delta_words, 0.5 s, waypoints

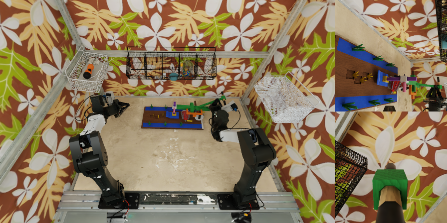R 322 663 629, 22 -9 97, 57 82 -5, 11. L -240 666 590, 65 34 68, 44 -90 3, 0. Camera 874, 1 78 63, 100 -1 0

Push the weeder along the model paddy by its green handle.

R left 41 up 1 away 4 ccw 1 close 11 L right 0 tipaway 0
